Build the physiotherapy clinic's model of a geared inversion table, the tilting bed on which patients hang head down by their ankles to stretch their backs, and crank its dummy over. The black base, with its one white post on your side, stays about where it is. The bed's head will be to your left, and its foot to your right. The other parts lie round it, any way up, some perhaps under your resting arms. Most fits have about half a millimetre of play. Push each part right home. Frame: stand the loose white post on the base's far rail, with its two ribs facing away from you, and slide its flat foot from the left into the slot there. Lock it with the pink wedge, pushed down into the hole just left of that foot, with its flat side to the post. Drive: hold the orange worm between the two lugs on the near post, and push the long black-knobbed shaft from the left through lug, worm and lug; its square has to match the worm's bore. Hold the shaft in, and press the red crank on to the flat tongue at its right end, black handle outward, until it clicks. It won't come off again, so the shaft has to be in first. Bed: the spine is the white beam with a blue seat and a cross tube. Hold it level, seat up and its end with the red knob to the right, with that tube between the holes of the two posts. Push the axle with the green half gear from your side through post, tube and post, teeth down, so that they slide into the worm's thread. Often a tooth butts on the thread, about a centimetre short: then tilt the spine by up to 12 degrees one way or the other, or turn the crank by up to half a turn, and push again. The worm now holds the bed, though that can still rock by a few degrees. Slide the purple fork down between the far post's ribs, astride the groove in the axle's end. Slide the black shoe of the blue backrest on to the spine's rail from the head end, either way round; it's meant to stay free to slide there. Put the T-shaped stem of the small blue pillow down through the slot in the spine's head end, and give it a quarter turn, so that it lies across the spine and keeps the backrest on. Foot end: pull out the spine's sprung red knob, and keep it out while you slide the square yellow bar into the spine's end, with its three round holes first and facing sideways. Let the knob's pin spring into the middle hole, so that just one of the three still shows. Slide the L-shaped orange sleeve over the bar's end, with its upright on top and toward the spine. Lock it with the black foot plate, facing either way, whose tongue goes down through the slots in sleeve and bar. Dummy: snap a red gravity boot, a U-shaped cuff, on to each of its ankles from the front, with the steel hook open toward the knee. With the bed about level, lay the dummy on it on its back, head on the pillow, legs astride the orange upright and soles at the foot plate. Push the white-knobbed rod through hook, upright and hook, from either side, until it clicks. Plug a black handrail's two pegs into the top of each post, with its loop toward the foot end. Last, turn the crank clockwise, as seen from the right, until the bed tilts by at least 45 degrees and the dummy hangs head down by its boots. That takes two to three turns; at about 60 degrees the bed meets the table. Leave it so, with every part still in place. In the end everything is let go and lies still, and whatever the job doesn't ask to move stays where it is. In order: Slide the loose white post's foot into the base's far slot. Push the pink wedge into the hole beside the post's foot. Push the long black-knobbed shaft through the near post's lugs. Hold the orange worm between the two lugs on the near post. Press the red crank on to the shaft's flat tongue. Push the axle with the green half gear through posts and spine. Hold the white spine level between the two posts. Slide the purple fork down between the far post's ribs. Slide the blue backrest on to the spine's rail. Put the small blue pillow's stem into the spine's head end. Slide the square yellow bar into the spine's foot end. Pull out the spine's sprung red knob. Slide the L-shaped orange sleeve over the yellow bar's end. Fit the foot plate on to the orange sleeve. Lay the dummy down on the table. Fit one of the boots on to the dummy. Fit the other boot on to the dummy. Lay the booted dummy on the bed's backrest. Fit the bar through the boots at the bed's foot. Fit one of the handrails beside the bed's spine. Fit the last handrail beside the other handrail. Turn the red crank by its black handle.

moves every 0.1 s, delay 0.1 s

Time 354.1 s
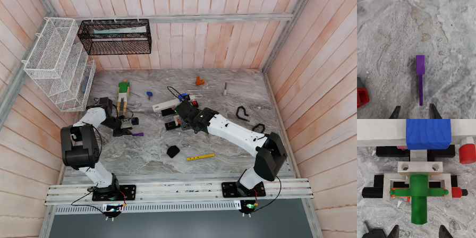C561 R509705358489583555596496526042 L433734355548588506508502400028

L511516492495499497500
L511517495496499498500
L512517497497499498500
L512517497497499498500
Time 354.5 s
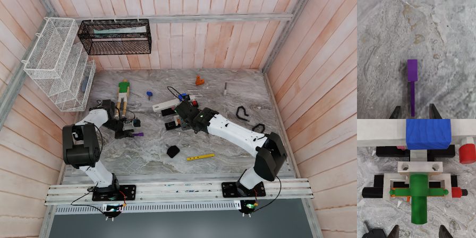C561 R509705358489583555596496526042 L435737353548588503508499400028

L511518496497499498500
L511518496496499498500
L511518496497499498500
L509513496497499498500
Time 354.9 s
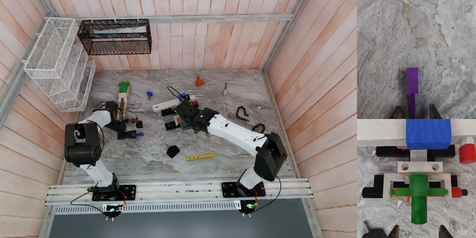C561 R509705358489583555596496526042 L437741354548588504508500400028

L507510495497499498500
L505506495496499498500
L505506494496500498500
L503503496498500499500
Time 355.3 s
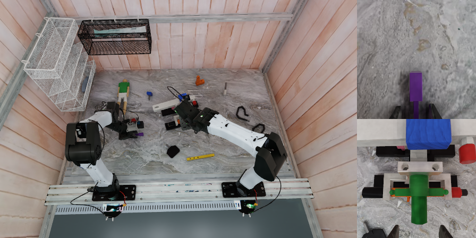C561 R509705358489583555596496526042 L438743354548587505509501400028

L500499500500501499500
hold
hold
L502499500
L502499500
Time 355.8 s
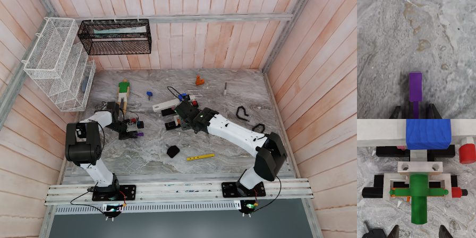C561 R509705358489583555596496526042 L438743354548587505508501400028

L502499499
L502500499
L502500498
L502500498
L501500498
L501500498
L502500498
L502500498
L502500498
L501500498499500499472
